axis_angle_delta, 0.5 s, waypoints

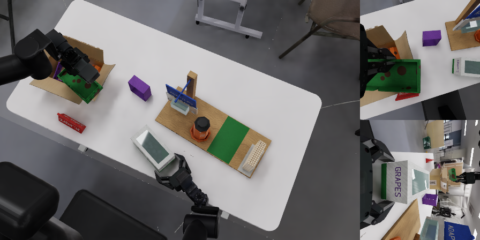R 381 -137 13, 31 91 -28, 95 -32 1, 92. L 499 251 193, 8 -10 -99, -97 22 -10, 6. Camera 188 -314 1340, 27 15 -95, 49 -87 0

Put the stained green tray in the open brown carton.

right position: 0.0 0.0 0.0; gripper: 9.2
left position: 3.7 10.5 -0.2; rotation: -0.17 -0.08 0.98 19.6; gripper: 0.0
